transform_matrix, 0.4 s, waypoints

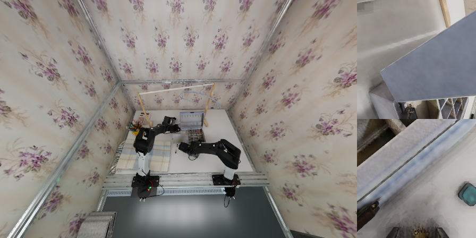R 225 -96 14, 39 -31 -87, -62 -78 0, 34. L 420 32 66, 22 -78 -58, -25 -62 74, 0. Camera -124 59 886, 64 -1 -77, -2 -100 0
right matrix: 0.677 -0.622 0.393 0.225 -0.541 -0.783 -0.307 -0.096 0.499 -0.005 -0.867 0.014; gripper: 0.034
left matrix: 0.942 -0.250 0.223 0.420 0.021 -0.621 -0.784 0.032 0.335 0.743 -0.579 0.066; gripper: 0.000

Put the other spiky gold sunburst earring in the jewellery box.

right matrix: 0.685 -0.618 0.387 0.224 -0.535 -0.786 -0.308 -0.096 0.495 0.004 -0.869 0.012; gripper: 0.011
left matrix: 0.950 -0.227 0.213 0.417 0.019 -0.642 -0.767 0.034 0.311 0.732 -0.606 0.055
